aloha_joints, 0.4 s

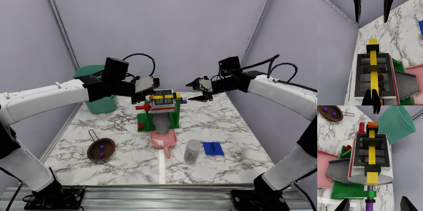R joints 21 90 82 -32 -46 -76, 350 -142 281, 26 85 -45, 77 10 63, 60. L joints -43 91 82 -17 16 49, 322 29 296, 44 -79 -43, -79 -11 -61, 0. Camera -176 7 636, 77 -1 -64, 0 -100 1
[-0.756, 1.589, 1.425, -0.301, 0.287, 0.855, 0.00, 0.365, 1.571, 1.424, -0.567, -0.794, -1.333, 0.63]

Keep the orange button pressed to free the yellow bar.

[-0.758, 1.586, 1.424, -0.332, 0.288, 0.850, 0.00, 0.364, 1.602, 1.448, -0.589, -0.758, -1.317, 0.64]
